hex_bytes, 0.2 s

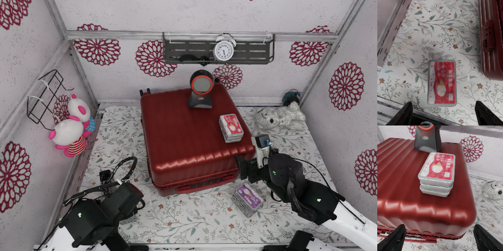R 204 600 375, -32 40 86, 93 -3 36, 88. L -222 699 251, -18 81 56, 95 0 31, 79. Camera 879, 1 77 64, 100 -1 0

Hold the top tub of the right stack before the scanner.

95E77C9177428B08380CA800800800800800800230
